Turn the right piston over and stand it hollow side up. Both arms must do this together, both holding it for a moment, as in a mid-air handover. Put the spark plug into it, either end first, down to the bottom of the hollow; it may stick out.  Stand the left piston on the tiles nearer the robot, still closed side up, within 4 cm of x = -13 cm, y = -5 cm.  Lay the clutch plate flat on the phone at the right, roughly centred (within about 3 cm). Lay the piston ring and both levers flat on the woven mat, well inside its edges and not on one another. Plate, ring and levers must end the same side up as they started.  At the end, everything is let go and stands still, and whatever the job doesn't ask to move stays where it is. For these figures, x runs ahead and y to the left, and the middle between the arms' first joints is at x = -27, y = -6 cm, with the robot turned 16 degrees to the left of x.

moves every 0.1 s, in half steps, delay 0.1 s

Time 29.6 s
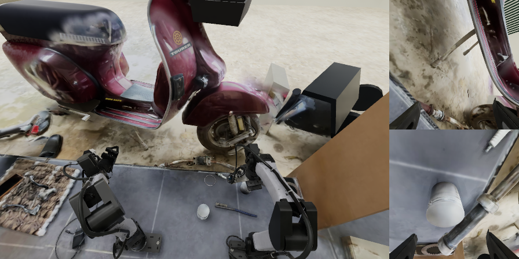C547 R570694341514598516484486598080 L392684377502540592545418535085

L512476499508506501500
L514476499506506500500
L514476499506506500500
L512476499508506501500
L512476499508506501500
L514476499506506500500
L514476499506506500500
L512476499506506500500
L512476499508506501500
L512476499508506501500
L514476499508506501500
L514476499506506500500
L512476499506506500500
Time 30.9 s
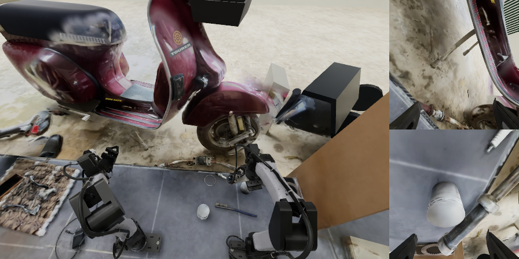C547 R570695341514598516484486598081 L392684377501540592546418535085

L512476499508506501500
L512474501508506501500
L512476499508506501500
L512476499508506501500
L512476499506506500500
L514476499506506500500
L512476499506506500500
L512474499508506501500
L512474499508506501500
R502516502498500500500 L512476499508506501500
R506530502494502498500 L512476499508506501500
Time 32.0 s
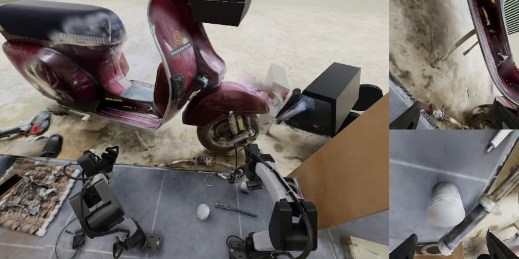C547 R570695341514598516484487598081 L392684377502540592545418535085

R506546502490502497500 L512476499508506501500
R506554500486500497500 L514476499506506500500
R506556496484502497500 L512476499506506500500
R504556494484500497500 L510480499506506500500
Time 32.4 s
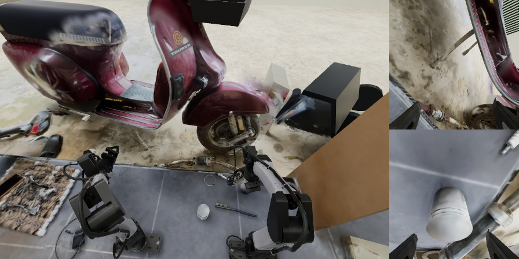C547 R571703340515599508484495599081 L393683377502539592546418534085

R502548496486500497500 L510484499504504500500
R502538498490500497500 L508484499
R500522502494500498460 L508486499
R498512504498500498460 L508486499
